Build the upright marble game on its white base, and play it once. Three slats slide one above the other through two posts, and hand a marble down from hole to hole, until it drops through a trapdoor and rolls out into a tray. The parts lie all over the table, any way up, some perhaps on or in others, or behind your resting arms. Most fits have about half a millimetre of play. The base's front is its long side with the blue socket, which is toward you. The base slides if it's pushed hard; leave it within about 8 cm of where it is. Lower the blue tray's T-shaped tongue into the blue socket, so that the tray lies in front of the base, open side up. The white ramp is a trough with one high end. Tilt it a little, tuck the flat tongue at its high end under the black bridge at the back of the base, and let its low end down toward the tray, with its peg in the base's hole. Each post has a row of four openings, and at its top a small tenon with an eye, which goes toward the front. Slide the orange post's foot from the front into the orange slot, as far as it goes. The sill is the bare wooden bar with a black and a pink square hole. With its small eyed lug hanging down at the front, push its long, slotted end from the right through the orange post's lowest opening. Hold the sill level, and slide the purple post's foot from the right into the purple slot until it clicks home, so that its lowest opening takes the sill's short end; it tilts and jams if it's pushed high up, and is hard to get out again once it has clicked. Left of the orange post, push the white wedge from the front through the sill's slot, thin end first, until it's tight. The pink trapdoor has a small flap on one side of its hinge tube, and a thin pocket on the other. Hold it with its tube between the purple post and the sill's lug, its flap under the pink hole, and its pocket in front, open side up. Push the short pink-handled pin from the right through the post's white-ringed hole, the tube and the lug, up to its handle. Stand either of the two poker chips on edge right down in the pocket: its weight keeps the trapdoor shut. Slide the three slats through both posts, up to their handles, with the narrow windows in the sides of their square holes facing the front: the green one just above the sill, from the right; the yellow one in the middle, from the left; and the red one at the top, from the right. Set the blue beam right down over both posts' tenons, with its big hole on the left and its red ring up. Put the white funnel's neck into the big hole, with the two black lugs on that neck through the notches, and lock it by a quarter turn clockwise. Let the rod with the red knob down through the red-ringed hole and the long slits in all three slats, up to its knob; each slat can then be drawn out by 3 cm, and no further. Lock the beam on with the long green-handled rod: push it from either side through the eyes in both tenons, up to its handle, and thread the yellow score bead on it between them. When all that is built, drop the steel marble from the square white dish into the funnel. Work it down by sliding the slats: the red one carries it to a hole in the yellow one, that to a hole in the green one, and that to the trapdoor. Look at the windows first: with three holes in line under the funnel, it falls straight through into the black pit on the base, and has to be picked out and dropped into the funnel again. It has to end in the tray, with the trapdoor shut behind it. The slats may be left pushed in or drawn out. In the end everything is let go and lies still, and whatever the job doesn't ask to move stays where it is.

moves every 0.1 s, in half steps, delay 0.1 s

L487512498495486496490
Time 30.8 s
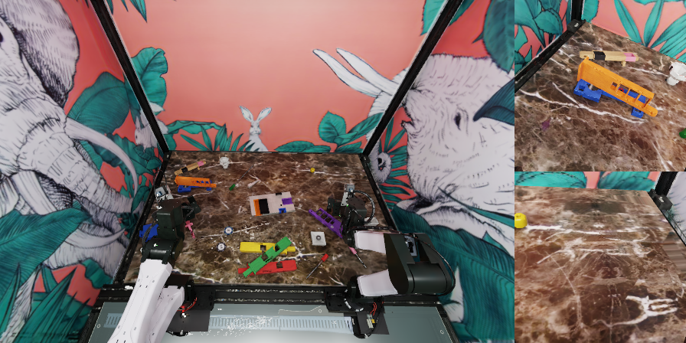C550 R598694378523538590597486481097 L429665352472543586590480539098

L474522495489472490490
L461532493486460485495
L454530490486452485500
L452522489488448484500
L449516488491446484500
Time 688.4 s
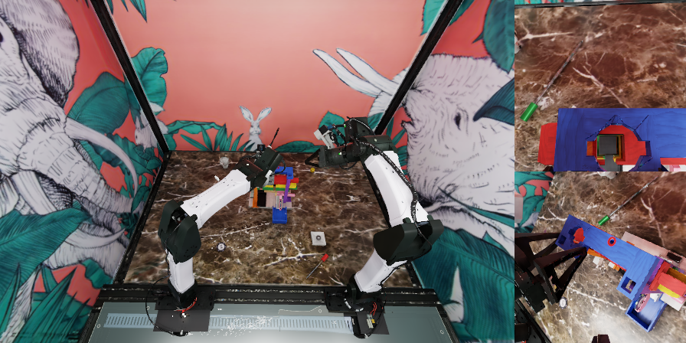C550 R546639378429563531570559541000 L505664385502572569600500497061

R501492497 L499496498
R501490497 L499496498
R501490497 L499496498
R501492497 L499496498
R501492497 L499496498
R501492497 L499496498
R501492497 L499496498
R501492497
R501492497 L499500498
R501492497 L499502498
R501492497 L499504498498500501490
R501494497 L499504498
R501494497 L500504500
R501496497 L499506498
R499496498 L499508498
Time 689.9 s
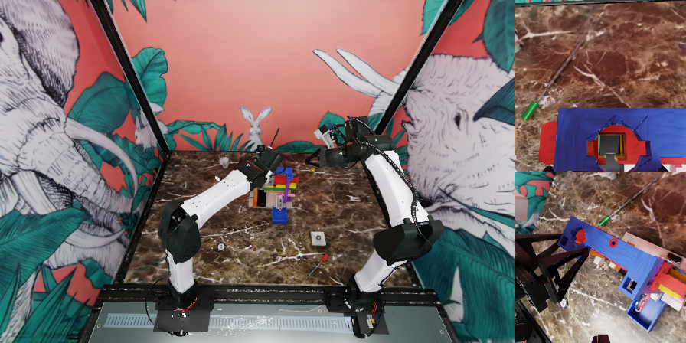C550 R546638377429563531570559541000 L505665385502573569600501497061

R499496498 L500508500498500501490
R499496498 L503504501
R499496498 L503504501
R499496498 L503504501
R499496498 L501504502
R499496498 L501504502
R499496498 L501504502
L501504502
L501504502
L501504502
L501504502
L500504500
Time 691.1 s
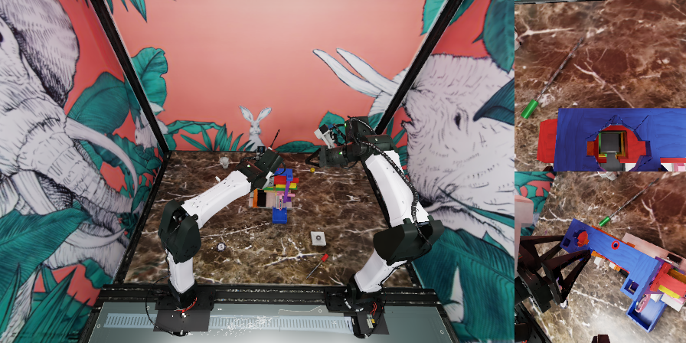C550 R546638377429563531570558542000 L505666385501573568600501497061

L500504500
L500504500
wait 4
L500504500
L500506500
L500506500
hold
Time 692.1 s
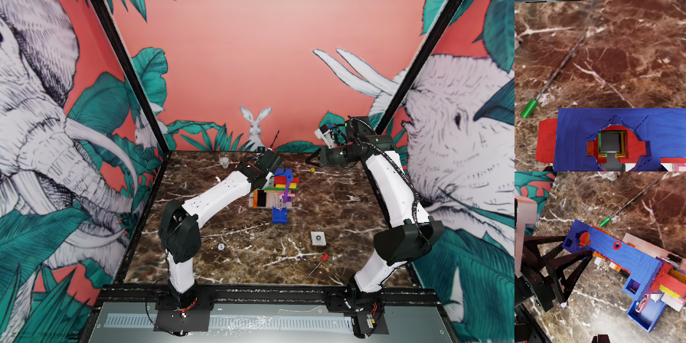C550 R546637377429563532570558542000 L505666385501573568600501497061

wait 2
L500506500
L500512500503500498490
L500514500
L500510500
L501500502
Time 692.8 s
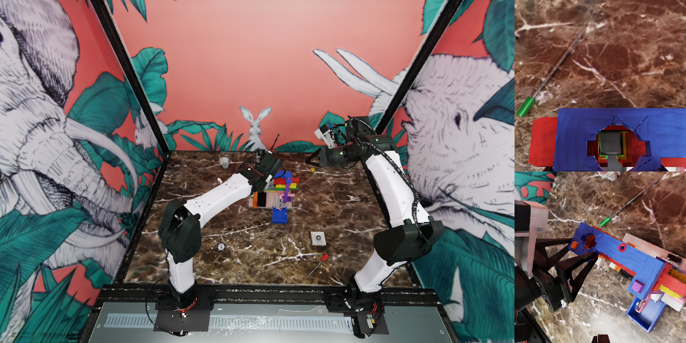C550 R546637377429563532570558542000 L505671385501573568600501497061

L500498500
L500498500
L500500500
hold
L497502499
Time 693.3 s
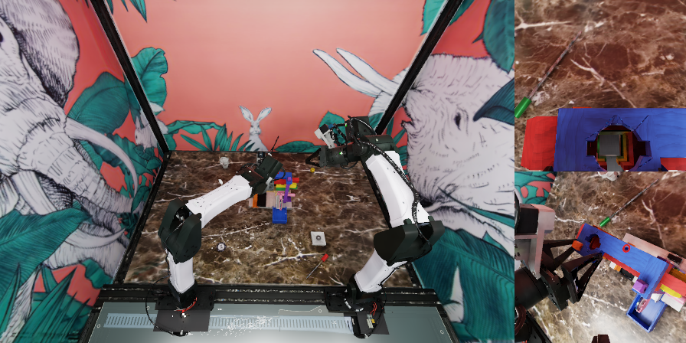C550 R546637377429563532570558542000 L505672385502572569600500497061

L496506498
L498508497
L498506497
L498506497
L498506497
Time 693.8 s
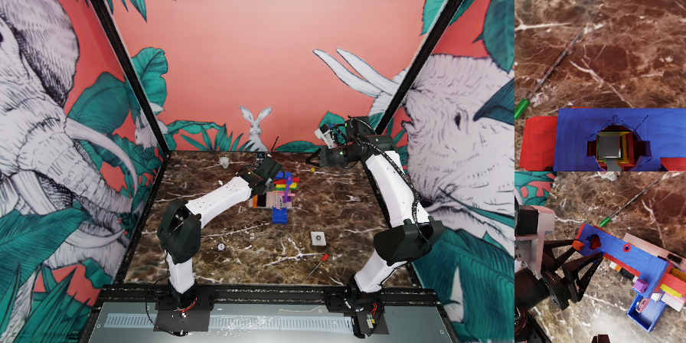C550 R546637377429563532570558542000 L505673385502571570600499498061

L498506497
L498506497
L498506497
L498506497
L498506497
L498506497498502501516
L498506497498502501516
L498504497498502501512
hold
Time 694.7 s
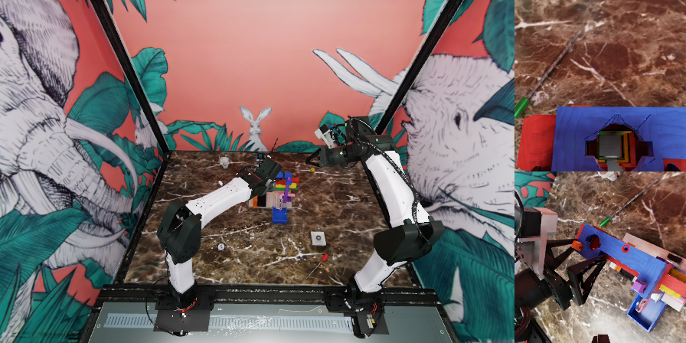C550 R546637377429563532570558542000 L505674385502572570600500498075

L500496500
L500496500
L499496498
L499496498
L499496498
L499496498
L499496498
L499496498
L499496498
L500496500
L501496497
L501496497
L501496497
L500496500
L499496498
L499496498
L499496498
L499496498
L499496498
L499496498
L499496498
L500496500
L499496498
L499496498
L499496498
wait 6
L500482484
L499464466
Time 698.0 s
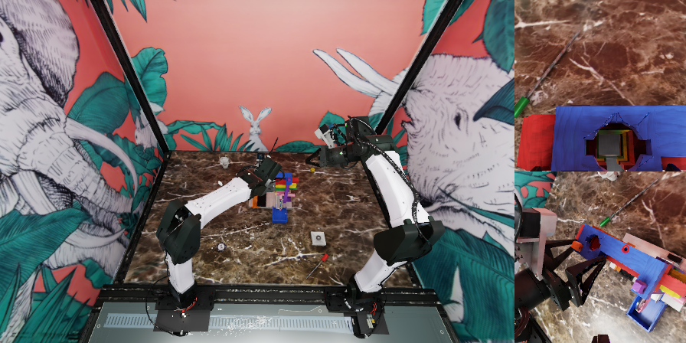C550 R546637377429563532570558542000 L505674384502572569600500497075

L499448452
L500438444
L464430482504494500500
L426426520507490500500
L407436547510488501500
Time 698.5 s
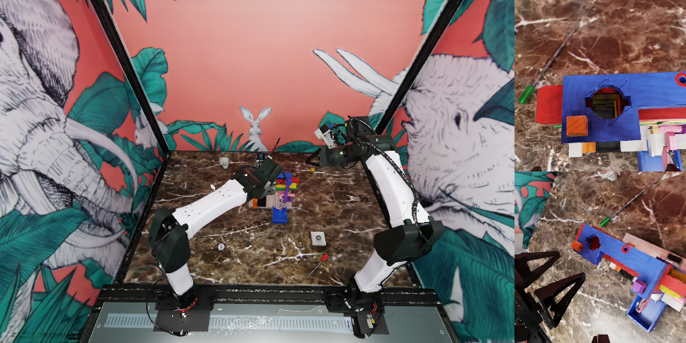C550 R546637377429563532570558542000 L503664377505572569600499494075

L410450555508488502500
L430460550508494502500
L444480554508498502500
L446492557510498501500
L443496566513496499500
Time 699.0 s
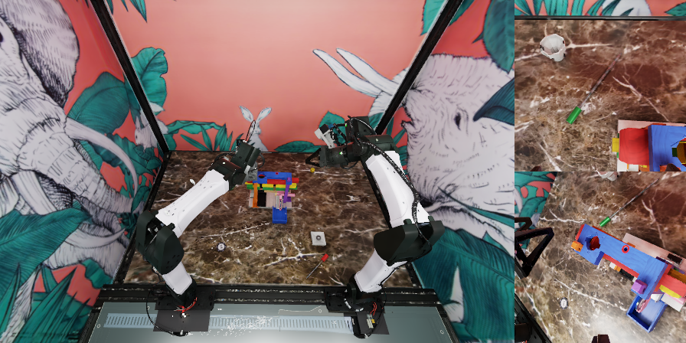C550 R546637377429563532570558542000 L485657387497569572600501504075

L467500550511498498500
L472510551513498499500
L470518559515498498500
L460532570515496498500
L468520560513496499500
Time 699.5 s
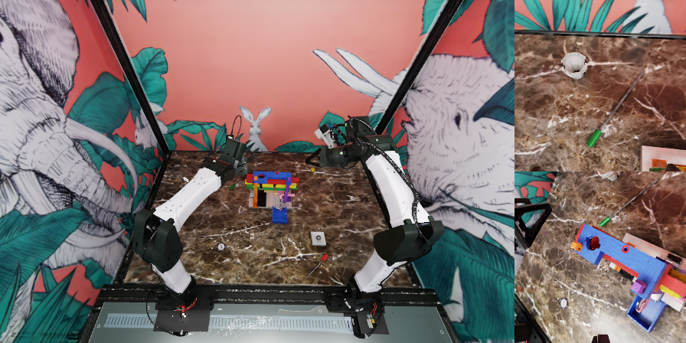C550 R546637377429563532570558542000 L473659396493565576600501509075

L475528564513496499500
L478544569512496500500
L470562576512494500500
L475554564507494500500
L480554561509494499500
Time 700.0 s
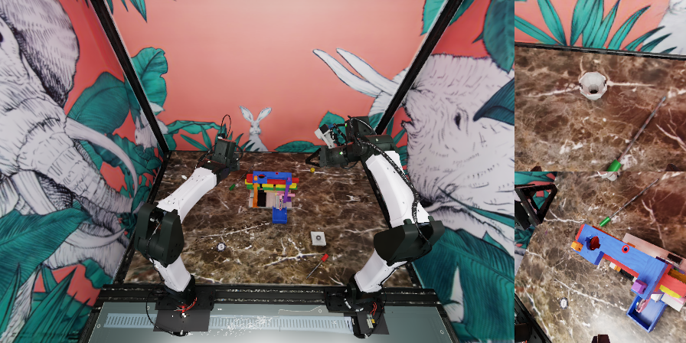C550 R546637377429563532570558542000 L466664404489561579599501513075

L485552565513496499500
L479568570516494500500
L480588569513492499500
L489592564513492499500
L499582558513494499500
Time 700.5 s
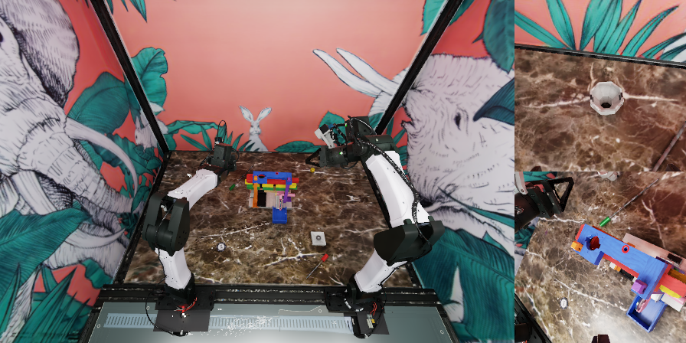C550 R546637377429563532570558542000 L461676414485557581598501518075

L501556546514494501500
L500548539514494501500
L499544533513494502500
L499548531510494501500
L500552523505494501500
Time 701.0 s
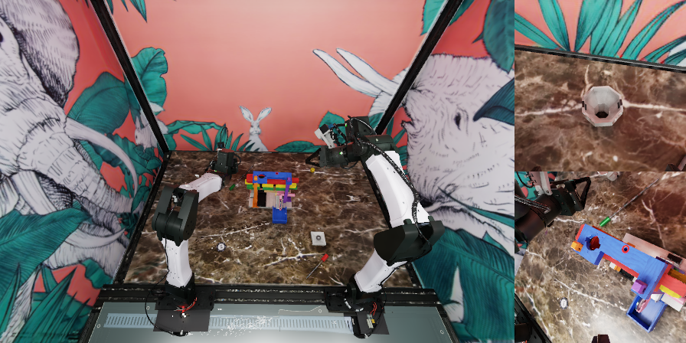C550 R546637377429563532570558542000 L462685420484553583598499519075

L499550519505494501500
L498544517505494501500
L498542517505494501500
L497542515503494501500
L497542515503494501500
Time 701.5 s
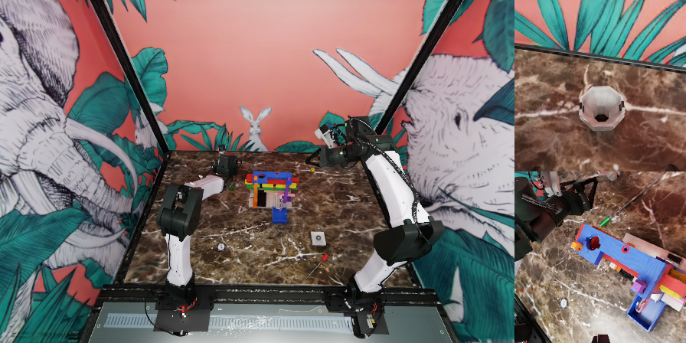C550 R546637377429563532570558542000 L462690422483551584598499520075

L498542513503494501500
L497538511
L498532508
L500528507
L499528505
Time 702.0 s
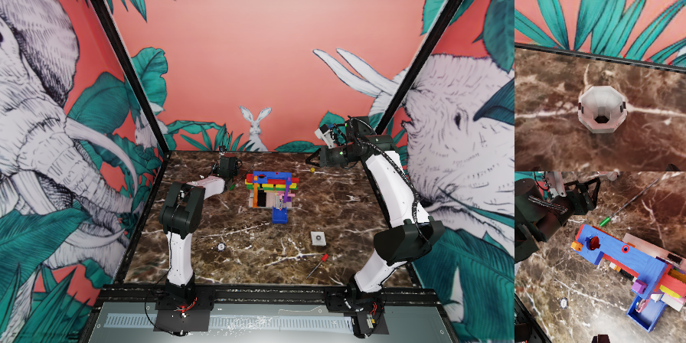C550 R546637377429563532570558542000 L462692423482550585598499521075

L499530505
L499530505
L499530505
L499530505
L499530505
L499528503
L501516502
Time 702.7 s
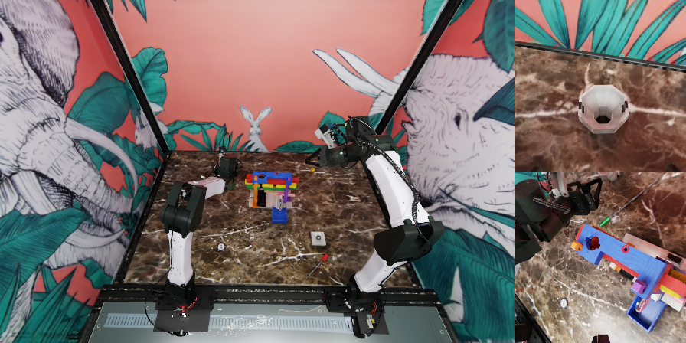C550 R546637377429563532570558542000 L461694423481550585598500522075

hold
L503496501
hold
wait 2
L497514527
L493530551
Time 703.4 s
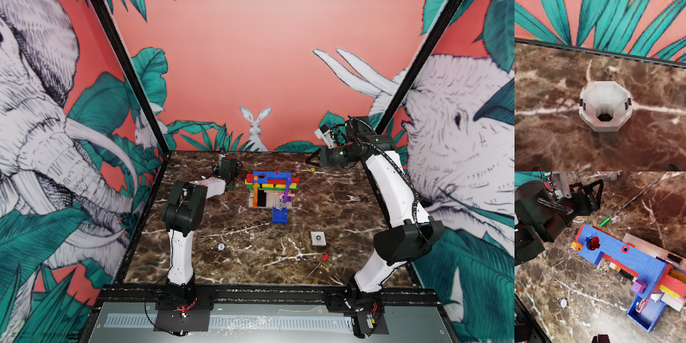C550 R546637377429563532570558542000 L461696424480550584597500523075

L489536569502498499500
L487528565
L485512557
L488500551
L494498545
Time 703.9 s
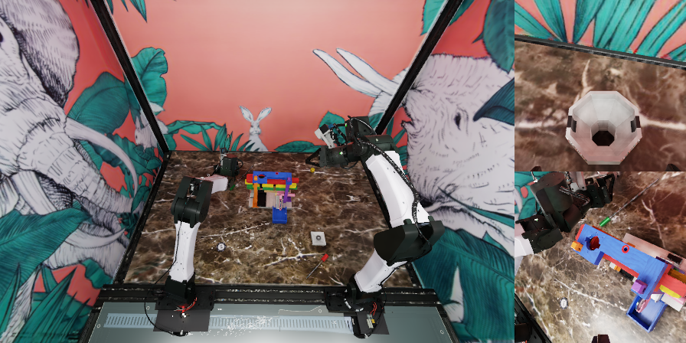C550 R546637377429563532570558542000 L460704433478550584597500525075

L494502538
L496502525
L497502523
L497502523
L497502527
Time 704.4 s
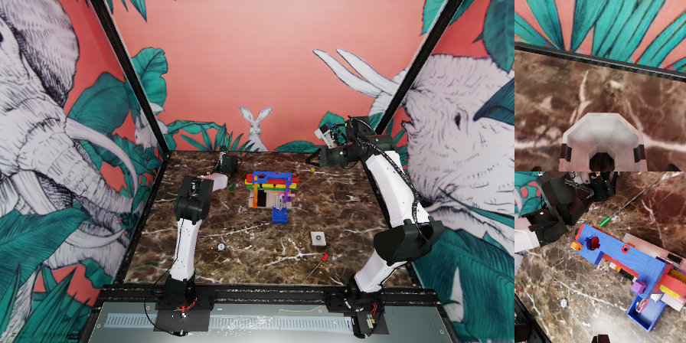C550 R546637377429563532570558542000 L459706438478549584597499526075

L494506525
L493506523
L495504519
L497500515
L499500510
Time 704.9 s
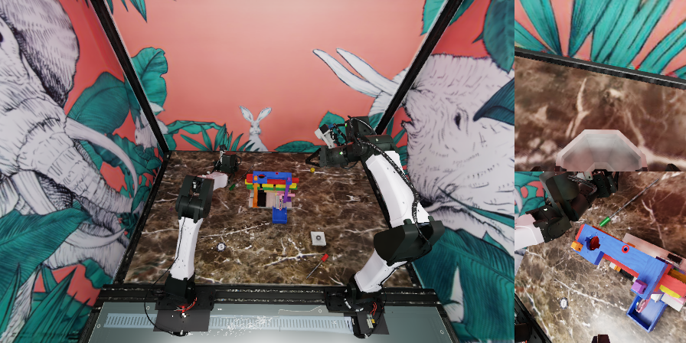C550 R546637377429563532570558542000 L458707441478548585597499526075

L498500508
L498500508
L498500508
L498500508
L498500508
L498500508
L499502505
hold
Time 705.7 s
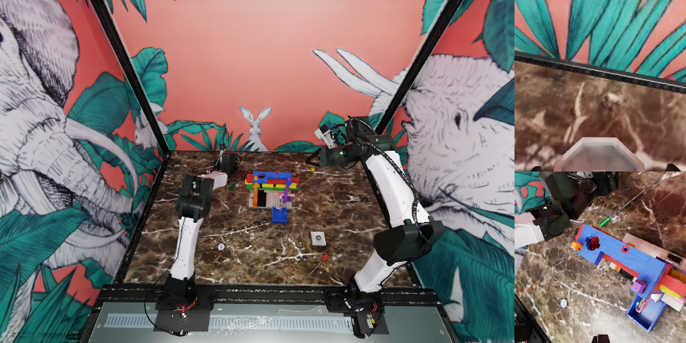C550 R546637377429563532570558542000 L458706442479548585597499524075

L500504500
hold
hold
hold
hold
L500500500500500500463
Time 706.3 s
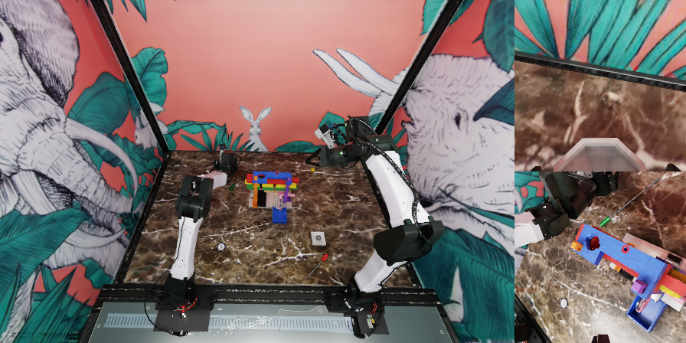C550 R546637377429563532570558542000 L458707442480549585597499524075

L500500500500500500463
L500500500500500500480
L500500500500500500487
L500500500500500500487
L500500500500500500487
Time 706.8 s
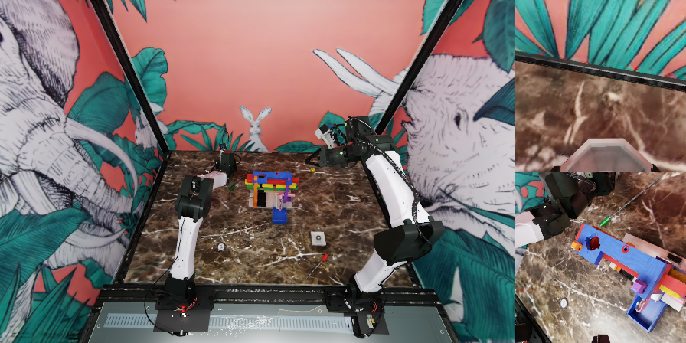C550 R546637377429563532570558542000 L458707442480549585597499524052

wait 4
L500452500
L500402500
L508366479500504500490
L515330459504506500490
L515346463510506497490
L522358450510508497490
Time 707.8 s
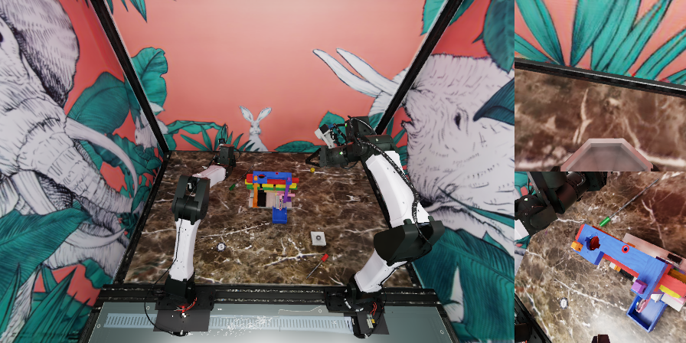C550 R546637377429563532570558542000 L458694440480552583597500523052

L536388435502510499490
L556404414497514502490
L571392407498516501490
L578384403502516499490
L577388402504514500490
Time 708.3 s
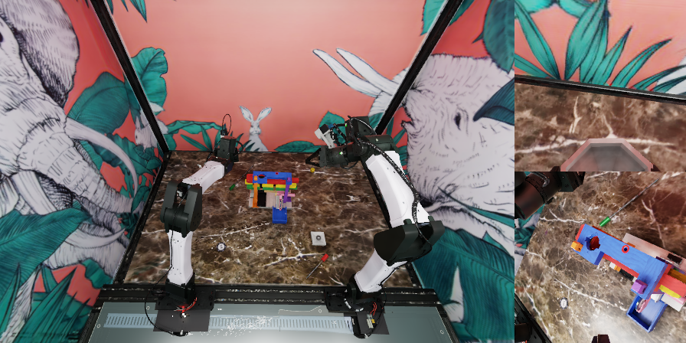C550 R546637377429563532570558542000 L466674429487551585599500515052

L565410406503510498490
L556432414500506500490
L545444423500502500490
L544450425500502500490
L546448424502502499490
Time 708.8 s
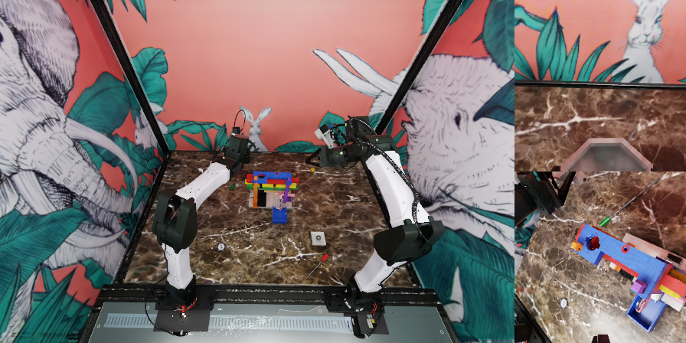C550 R546637377429563532570558542000 L482661415496551586600500504052

L546444424503502498490
L548448423505500497490
L549454425505500497490
L550458427505498497490
L538466438505496497490
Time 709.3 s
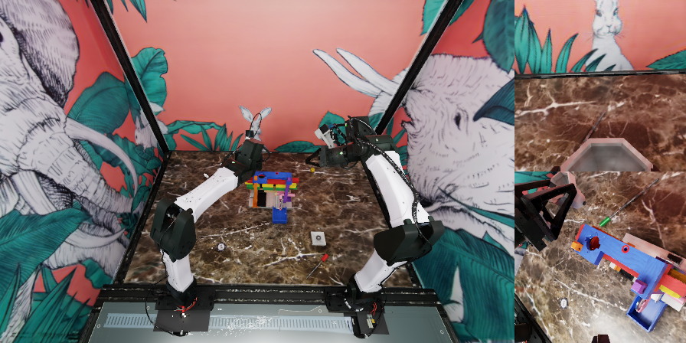C550 R546637377429563532570558542000 L495655403502551586600501497052

L525470448507494496490
L515468459507494496490
L512466461509494495490
L513468460509496495490
L518468459509496495490
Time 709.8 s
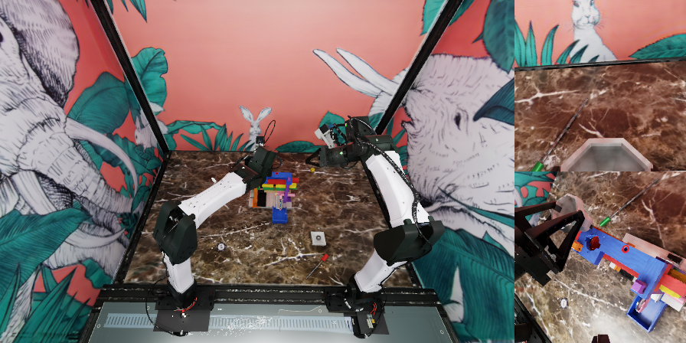C550 R546637377429563532570558542000 L504656396504552585600502495052

L506468466508494493490
L496480474506494494490
L487488482506492494490
L485488483507492496490
L489486485509494495490
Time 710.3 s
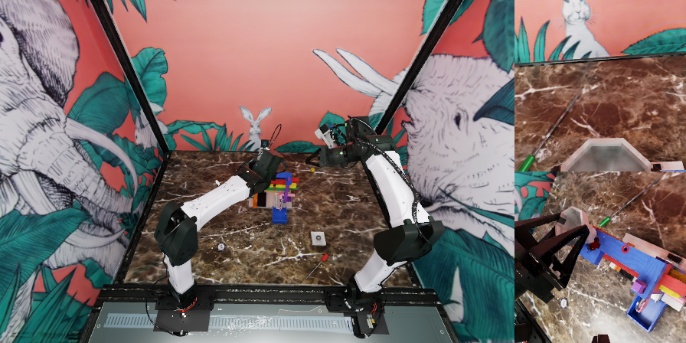C550 R546637377429563532570558542000 L507657393504553585600502494052

L492480486509494492490
L495480487511494491490
L496478486511494491490
L496480486511496491490
L496484486509496492490
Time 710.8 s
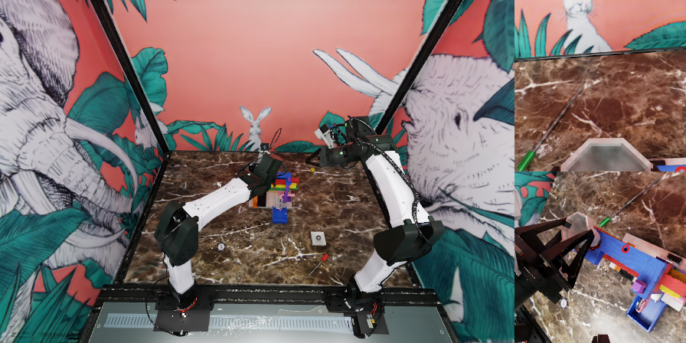C550 R546637377429563532570558542000 L507660392503553585600503495052

L496484486508496493490
L496484486506496494490
L496484486506496494490
L495484487506496494490
L495484487506496494490
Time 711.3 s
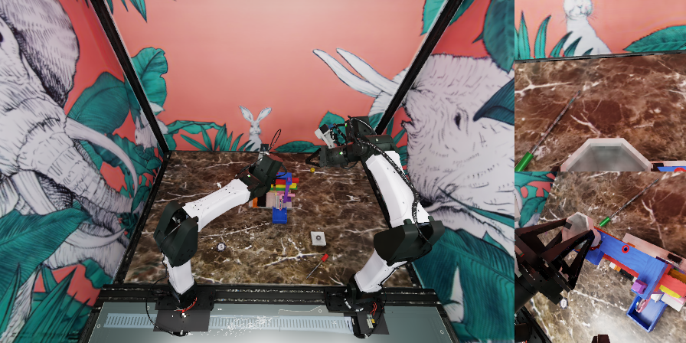C550 R546637377429563532570558542000 L507660392503551586600502495052

L495484487506496494490
L494484485504496495490
L494484485504496495490
L494484485505498497490
L494484485505498497490
L494484485505498497490
L494484485505498497490
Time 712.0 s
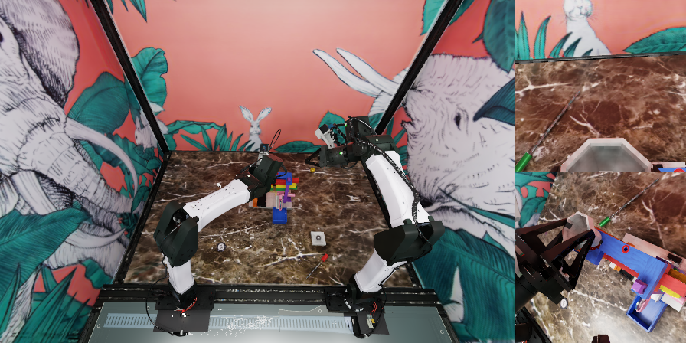C550 R546637377429563532570558542000 L508660392504551586600501495052

L494484485505498497490
L495484487
L496484489
L494484490
L494484490
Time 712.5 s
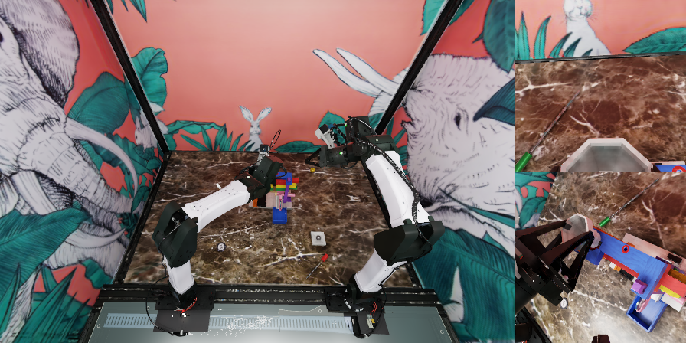C550 R546637377429563532570558542000 L507660392504550586600501495052

L496484493
L495484496
L495484496
L495484496
L495484496
L495484496
L495486496
L496488498
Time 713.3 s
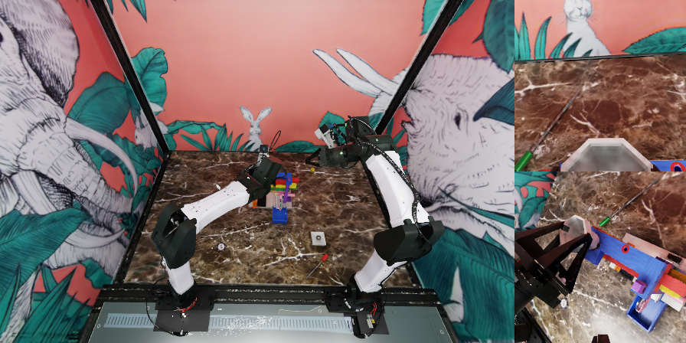C550 R546637377429563532570558542000 L507660391504550587600501495052

L497494499
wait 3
L500500500
L500502500
L500504500
L501504502500500500490
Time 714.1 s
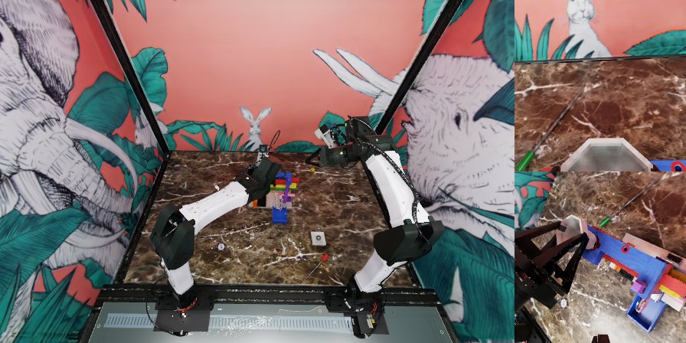C550 R546637377429563532570558542000 L507659390503549587600501496052

L503502501
L504502502
L504504502498500501490
L504506502
L504508502
L504510502
L504510502
L504510502
L504510502
L504510502
L502510503
L502510503
L502510503
L502510503
L502510503
L502510503
L501510502
L501506502
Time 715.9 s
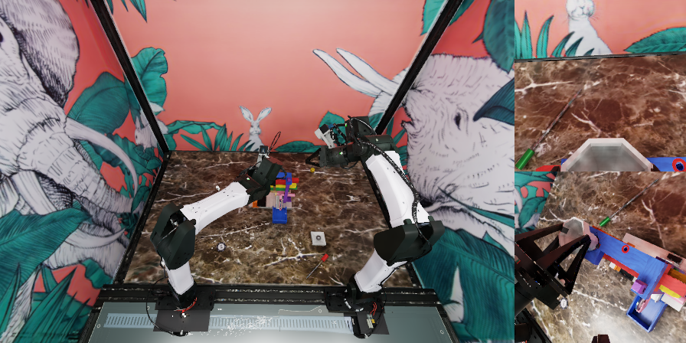C550 R546637377429563532570558542000 L507660390503550586600501496052

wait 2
L500506500
L500510500
L500514500502500499490
L500516500
L500516500501500497490
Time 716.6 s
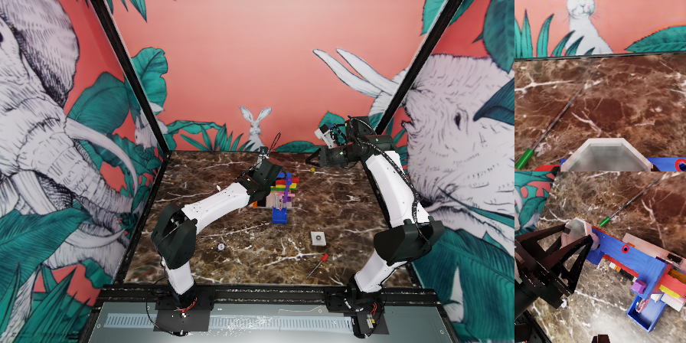C550 R546637377429563532570558542000 L507662390503550587600501496052

L500512500
L500508500
L500506500
hold
hold
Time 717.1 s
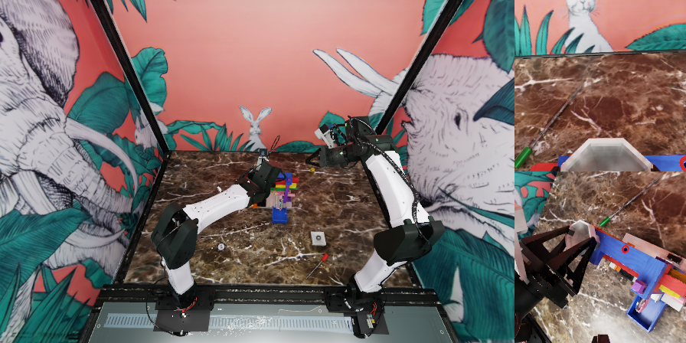C550 R546637377429563532570558542000 L507664390503550587600501496052

L504500500502506499490
L509500499503512498490
L509500499502516499490
L508500498500518500490
L511500496497522499490
L511500496497524499490
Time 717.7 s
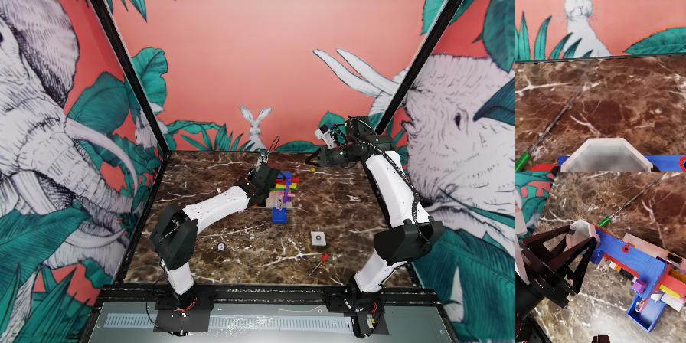C550 R546637377429563532570558542000 L507664390504547588600501494052

L513502495496526498490
L513500495497526499490
L513500495497528499490
L515500494497530499490
L515500494497532499490
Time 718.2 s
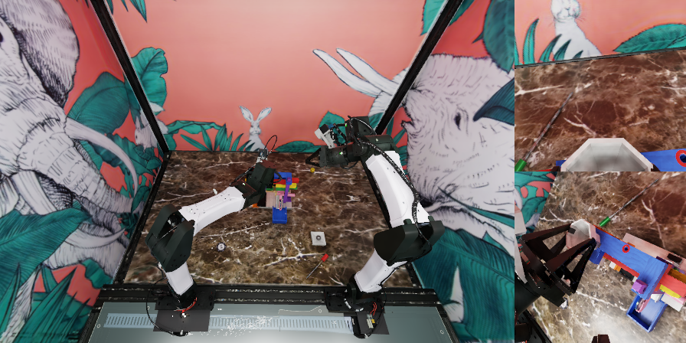C550 R546637377429563532570558542000 L507664390512547587599501486052

L517500493497534499490
L517500493497536499490
L518500492497536499490
L517500490498540501490
L519500489500540500490
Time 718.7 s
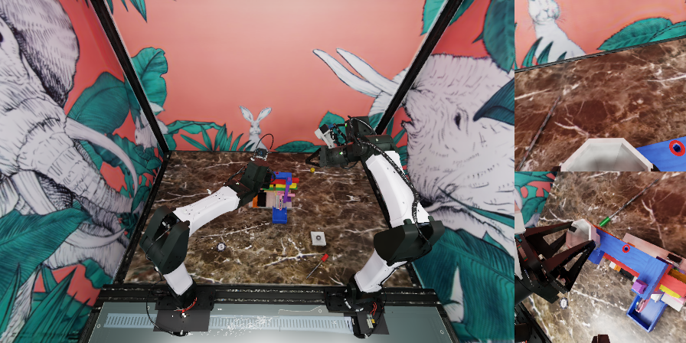C550 R546637377429563532570558542000 L507664390524548584596501473052

L519500489500542500490
L518502487500544500490
L520502486498546501490
L519504484498546501490
L518504483498544501490
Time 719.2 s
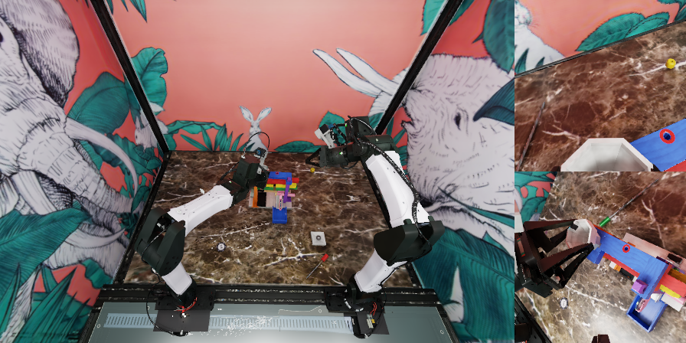C550 R546637377429563532570558542000 L507664390538549578590500456052

L517504481498544501490
L516504479498544501490
L516504479498544501490
L516504479499544503490
L515504477498544504490
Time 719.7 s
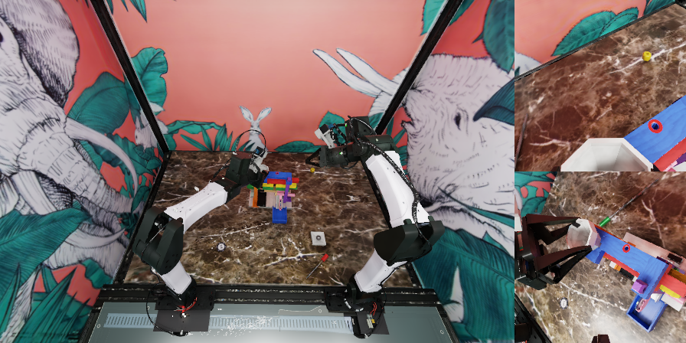C550 R546637377429563532570558542000 L508664390552549570580500440052

L514506480497544502490
L514504480497544502490
L514506480497544502490
L514506480497544502490
L513506479497542502490
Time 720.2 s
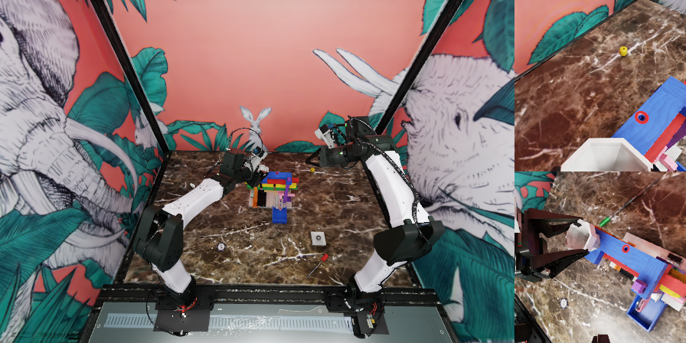C550 R546637377429563532570558542000 L508664390564549559567501426052

L511506480496542500490
L510506478496542500490
L510508478494544501490
L509508476494544501490
L508508474496542500490
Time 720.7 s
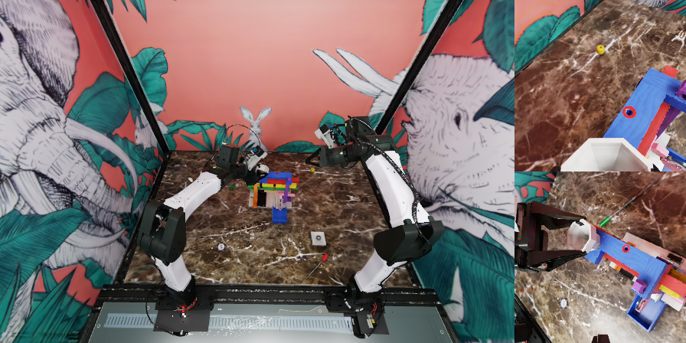C550 R546637377429563532570558542000 L508664390574550545552501415052

L507508473496542500490
L507508473495542499490
L505508474493542500490
L504508472493542500490
L505508469493542500490
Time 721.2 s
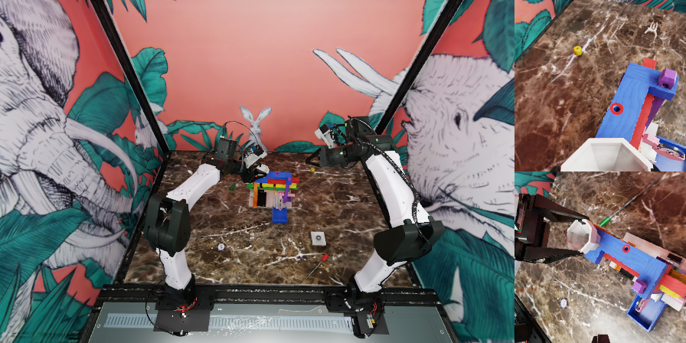C550 R546637377429563532570558542000 L508664390581550531535501406052

L502508468492542498490
L502508468492540498490
L501508467492540498490
L501508467491540496490
L500506468491540496490
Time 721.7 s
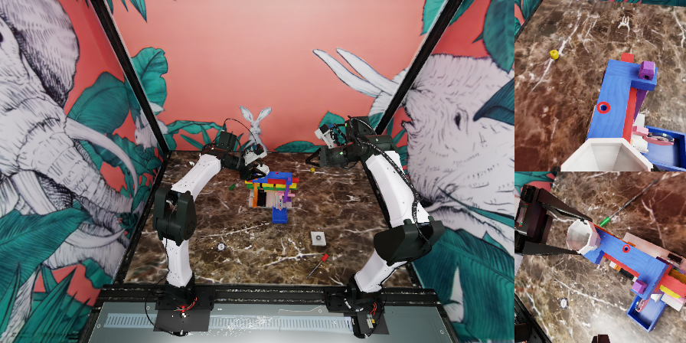C550 R546637377429563532570558542000 L508664389585551515516501401052

L499506470491536496490
L499504470491534496490
L500504477492526495490
L500502484492518495490
L501502490495514496490
